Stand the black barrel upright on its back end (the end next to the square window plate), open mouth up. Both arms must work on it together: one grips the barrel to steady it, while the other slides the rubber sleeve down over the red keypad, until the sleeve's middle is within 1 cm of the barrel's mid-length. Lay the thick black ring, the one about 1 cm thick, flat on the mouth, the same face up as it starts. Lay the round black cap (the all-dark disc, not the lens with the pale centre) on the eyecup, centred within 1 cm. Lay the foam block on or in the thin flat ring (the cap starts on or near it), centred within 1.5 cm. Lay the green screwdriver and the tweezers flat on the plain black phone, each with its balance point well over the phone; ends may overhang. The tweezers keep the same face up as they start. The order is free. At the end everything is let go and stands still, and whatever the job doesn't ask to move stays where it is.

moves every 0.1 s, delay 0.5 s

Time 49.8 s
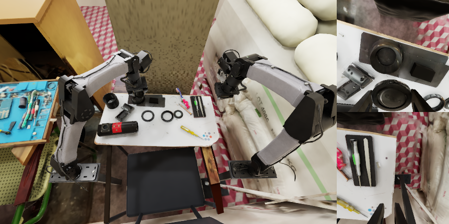C561 R568650356497599512600502509016 L463660370498600509597499525054

L500516510499505499490
L500517511499505499490
L501516510499504499490
L503513508500503499490
L505510507
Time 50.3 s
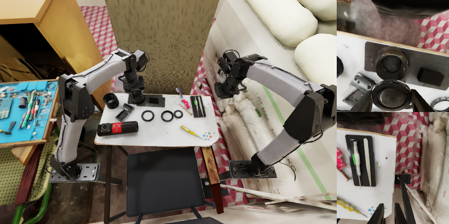C561 R568650356497599512600502509016 L459662373498600508598500519054

L506510506
L506510506
L506511505
L505509505
L505506505
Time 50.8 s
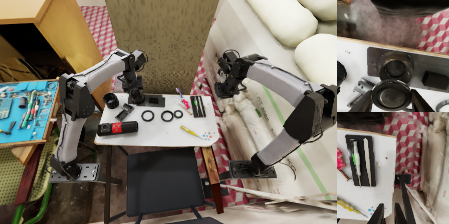C561 R568650356497599512600502509016 L457664374498600506599501515054

L505501505502500498490
L504499505502500498490
L503498503
L502499502
hold
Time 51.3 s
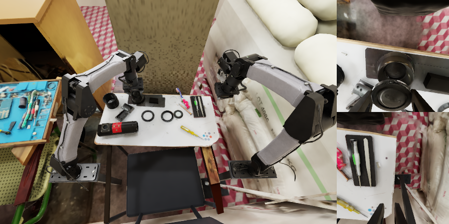C561 R568650356497599512600502509016 L458667374498600504599502514054

hold
L499501499
L499501499
L499501499
hold
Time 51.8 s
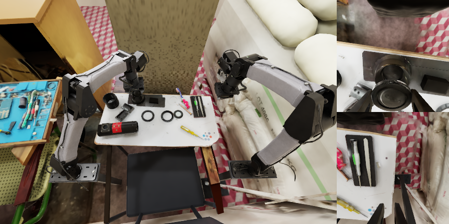C561 R568650356497599512600502509016 L459666376499600507599500514054

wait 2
L499506502501500500490
L499511505
L499514505501499499490
L498517502
L497518499499500501490
L497516498
L498514497
L498514496498500501490
L497512495
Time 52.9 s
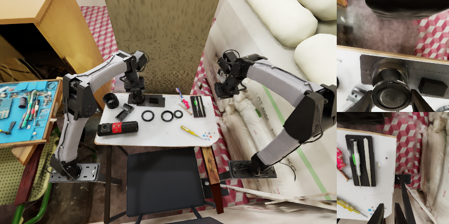C561 R568650356497599512600502509016 L459668377500600509599499514054

L498510495
L497509495
L497507495
L498505496
L498505496
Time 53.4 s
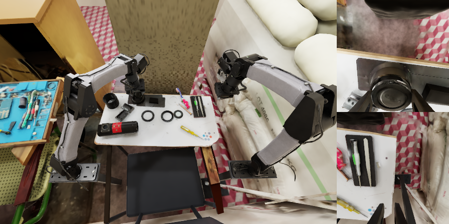C561 R568650356497599512600502509016 L459672377500600508599499515054

L497504496
L497504496
L498503496
L498501497
L498501497
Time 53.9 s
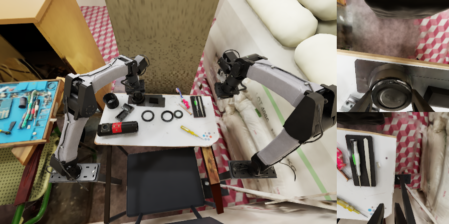C561 R568650356497599512600502509016 L459673377500600508599499515054

L498501497498500501514
L498501497498500501512
L499501497499500501508
L501501498
L501501499
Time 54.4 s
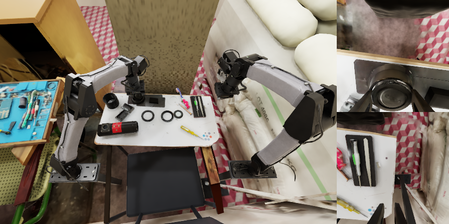C561 R568650356497599512600502509016 L459674377500600508599499515054

hold
L500488496
L499474495
L511463493504503500500
L522454490508505499500
L533459484512507499500
L539462481516508499500
L532467486516506498500
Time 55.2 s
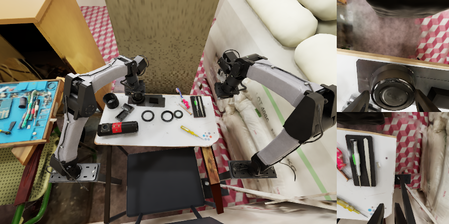C561 R568650356497599512600502509016 L458673376499600507599500515065

L528475496517504498507
L525481506517503498507
L521483508517502499500
L518481508516501498500
L518480506514502498500
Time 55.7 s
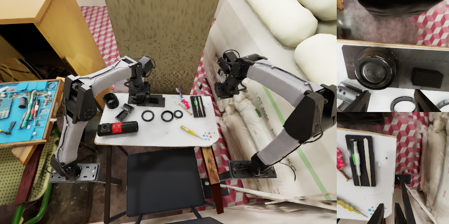C561 R568650356497599512600502509016 L469667368501599512600499503065

L516478506513502498500
L514476507512502498500
L512478506511502498500
L511479504510502499500
L511480503510503499500
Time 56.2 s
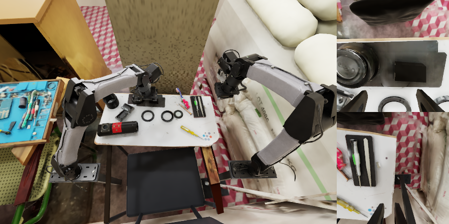C561 R568650356497599512600502509016 L476671366501598521600500496071

L511480504509503499500
L508479504509503499500
L506478506508502499500
L505478506508501499500
L505477506507501498500
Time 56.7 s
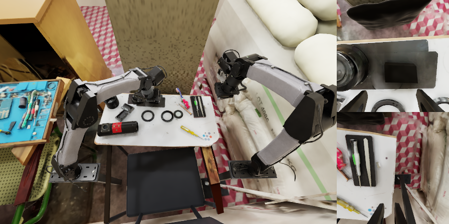C561 R568650356497599512600502509016 L480671366501597526600500494071

L505477506507501498500
L505477506507501498500
L505478505507501498500
L504481505506500498500
L503488504504500499500
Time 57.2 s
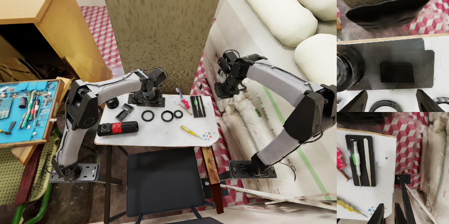C561 R568650356497599512600502509016 L481671366502596527600501492071

L500497502
L500502501
L500502501
L501502500
L501502500
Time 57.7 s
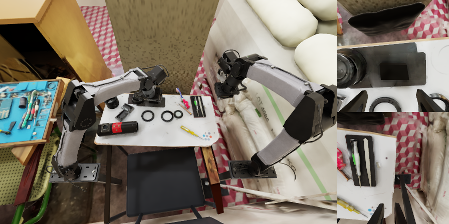C561 R568650356497599512600502509016 L482665367503594533600500491071

L501502500
L501502500
L501502500
L500502500
L500503500
L500503499
L500503499
L499504499
L499504499
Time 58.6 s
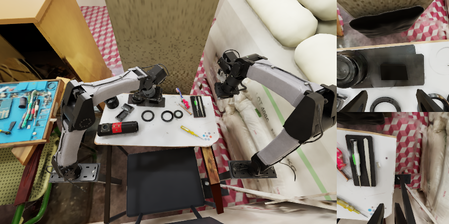C561 R568650356497599512600502509016 L482665367503594534600500491071

L499504499
L499504499
L501511504500500500500
L503519508500499499500
L503526511
L501529511
L500526510
L499521508
L497521506
L494522504498499501500
L492524503497499502500
L492523502497499502500
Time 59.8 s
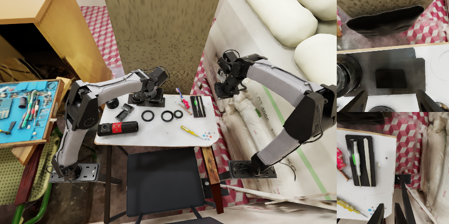C561 R568650356497599512600502509016 L484670369504594534600499491071

L493521503
L495517502
L495516501498500501500
L494515500
L494514500
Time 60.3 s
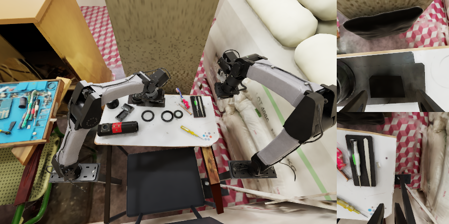C561 R568650356497599512600502509016 L485674370504594535600499491071

L494513500
L494513500
L494513500
L494513499
L495509499
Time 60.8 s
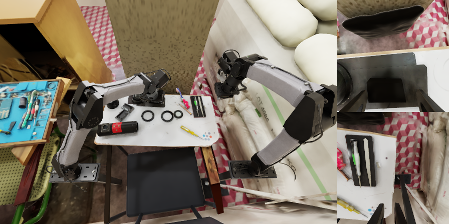C561 R568650356497599512600502509016 L485675371504594535600499491071

L497504500
L500500500
hold
hold
hold
hold
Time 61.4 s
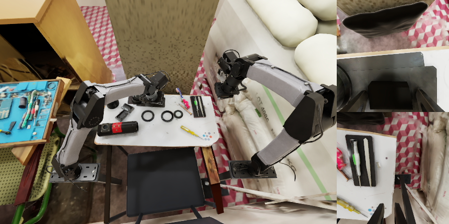C561 R568650356497599512600502509016 L483679371503594533600500491072

L500499499500500500471
L500500499500500500471
L500499500500500500484
L500499500500500500494
L501498500500500500494
